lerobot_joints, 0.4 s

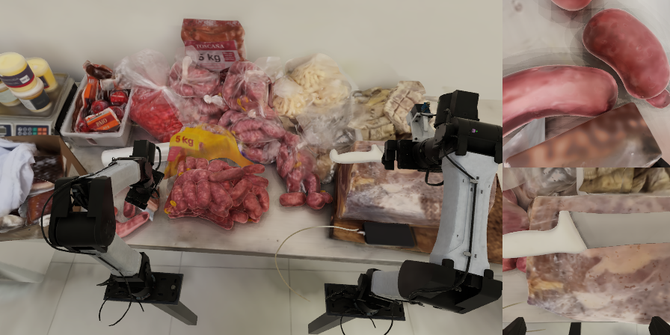R joints -12 77 97 -84 -5 -11, 275 -355 306, 43 0 -90, -1 -100 0, 94. L joints 4 91 46 -33 -13 -67, 290 370 30, 20 24 -95, 94 -32 11, 81. Camera -159 -8 914, 54 4 -84, 6 -100 0
{"right_j1.pos": -12.3, "right_j2.pos": 77.4, "right_j3.pos": 97.2, "right_j4.pos": -84.4, "right_j5.pos": -4.8, "right_j6.pos": -10.7, "right_grip.pos": 100, "left_j1.pos": 4.2, "left_j2.pos": 90.7, "left_j3.pos": 46.1, "left_j4.pos": -32.6, "left_j5.pos": -13.0, "left_j6.pos": -67.0, "left_grip.pos": 86}

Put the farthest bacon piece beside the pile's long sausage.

{"right_j1.pos": -12.3, "right_j2.pos": 77.4, "right_j3.pos": 97.2, "right_j4.pos": -84.4, "right_j5.pos": -4.8, "right_j6.pos": -10.7, "right_grip.pos": 100, "left_j1.pos": 4.3, "left_j2.pos": 90.6, "left_j3.pos": 45.5, "left_j4.pos": -30.5, "left_j5.pos": -13.9, "left_j6.pos": -67.7, "left_grip.pos": 100}
